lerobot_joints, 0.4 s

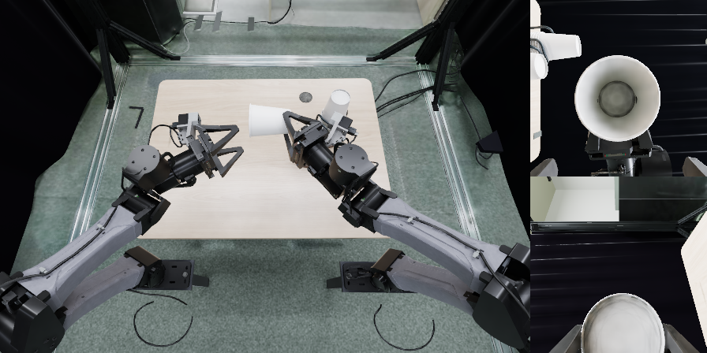R joints 43 67 38 28 8 89, 306 -48 301, 81 58 -2, -2 -1 -100, 57. L joints -29 58 31 31 31 -90, 262 70 302, 50 -87 3, -4 1 100, 92. Camera -45 -6 837, 38 1 -92, 1 -100 -1
{"right_j1.pos": 43.5, "right_j2.pos": 67.0, "right_j3.pos": 38.4, "right_j4.pos": 28.4, "right_j5.pos": 8.0, "right_j6.pos": 89.3, "right_grip.pos": 62, "left_j1.pos": -29.1, "left_j2.pos": 58.4, "left_j3.pos": 30.6, "left_j4.pos": 31.0, "left_j5.pos": 31.1, "left_j6.pos": -90.5, "left_grip.pos": 100}

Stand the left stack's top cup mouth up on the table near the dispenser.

{"right_j1.pos": 43.5, "right_j2.pos": 67.0, "right_j3.pos": 38.3, "right_j4.pos": 28.4, "right_j5.pos": 8.0, "right_j6.pos": 89.3, "right_grip.pos": 58, "left_j1.pos": -29.1, "left_j2.pos": 62.6, "left_j3.pos": 33.2, "left_j4.pos": 32.0, "left_j5.pos": 31.1, "left_j6.pos": -90.8, "left_grip.pos": 100}
